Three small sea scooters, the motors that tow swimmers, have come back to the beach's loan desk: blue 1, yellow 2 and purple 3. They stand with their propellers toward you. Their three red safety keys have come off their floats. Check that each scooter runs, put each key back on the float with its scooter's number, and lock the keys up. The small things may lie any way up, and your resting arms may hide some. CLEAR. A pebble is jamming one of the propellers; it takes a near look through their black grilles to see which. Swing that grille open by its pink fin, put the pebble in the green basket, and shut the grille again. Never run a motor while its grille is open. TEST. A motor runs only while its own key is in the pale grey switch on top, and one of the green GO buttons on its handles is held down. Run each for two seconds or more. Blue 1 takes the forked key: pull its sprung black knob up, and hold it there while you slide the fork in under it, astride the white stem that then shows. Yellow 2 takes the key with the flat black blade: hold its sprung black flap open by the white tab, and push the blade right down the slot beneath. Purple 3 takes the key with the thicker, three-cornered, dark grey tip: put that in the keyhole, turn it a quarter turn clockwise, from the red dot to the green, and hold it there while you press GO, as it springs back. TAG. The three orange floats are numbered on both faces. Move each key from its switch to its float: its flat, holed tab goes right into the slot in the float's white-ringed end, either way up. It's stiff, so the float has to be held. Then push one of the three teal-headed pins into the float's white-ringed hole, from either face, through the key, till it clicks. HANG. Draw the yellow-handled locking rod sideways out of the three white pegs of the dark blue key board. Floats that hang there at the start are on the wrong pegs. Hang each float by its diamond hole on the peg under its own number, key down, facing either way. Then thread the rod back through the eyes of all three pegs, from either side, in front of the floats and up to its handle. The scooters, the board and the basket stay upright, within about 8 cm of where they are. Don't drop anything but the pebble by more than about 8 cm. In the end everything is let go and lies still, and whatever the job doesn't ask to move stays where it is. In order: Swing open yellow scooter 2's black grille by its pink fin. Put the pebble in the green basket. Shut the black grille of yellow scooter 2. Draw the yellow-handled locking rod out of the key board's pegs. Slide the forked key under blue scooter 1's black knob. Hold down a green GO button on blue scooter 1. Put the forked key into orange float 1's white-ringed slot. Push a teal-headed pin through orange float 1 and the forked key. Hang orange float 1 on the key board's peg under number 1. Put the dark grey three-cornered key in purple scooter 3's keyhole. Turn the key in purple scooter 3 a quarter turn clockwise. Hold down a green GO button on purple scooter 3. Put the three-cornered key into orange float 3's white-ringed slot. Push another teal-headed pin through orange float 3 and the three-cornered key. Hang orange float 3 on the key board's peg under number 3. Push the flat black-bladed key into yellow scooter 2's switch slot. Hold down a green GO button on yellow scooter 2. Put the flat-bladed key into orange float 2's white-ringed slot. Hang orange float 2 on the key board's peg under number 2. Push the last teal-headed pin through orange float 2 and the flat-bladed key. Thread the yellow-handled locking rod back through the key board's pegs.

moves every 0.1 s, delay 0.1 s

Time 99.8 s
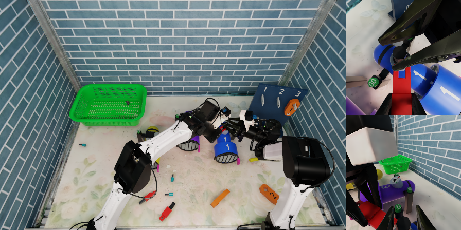C551 R558683383413497549549496587031 L547689373554576536555500417023

R509537494483502501500 L478477538512487499490
R509538494482502501500 L478477537511487499490
R509538494482501501500 L477477533511488499490
R509539494482501501500 L476478530511488499490
R508538494483501501500 L474479527511489499490
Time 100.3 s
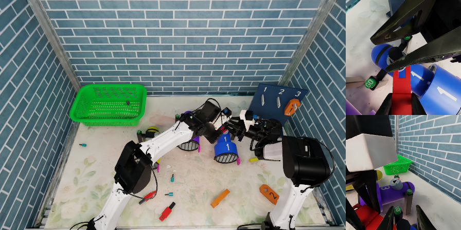C551 R557682383412497548548495587031 L547689373554576536555500417024

R508537495483501501500 L473475525511489499490
R506535495484501502500 L472476523510490499490
R504528496487500501500 L472473522510490499490
R502520496490500501500 L477474519509491499490
R501516497492499501500 L484470519510493499490
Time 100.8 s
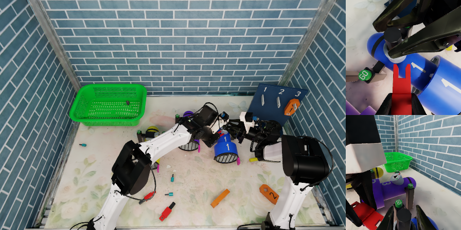C551 R558686383412498548548499588031 L545694370552578534555500417024

R501515497492499501500 L488466520510493498490
R500514498493499501500 L489467519510494499490
R500514498493499501500 L489469519509494499490
R501513499493499501500 L490470519509494500490
R501512500493499501500 L491471518509494500490
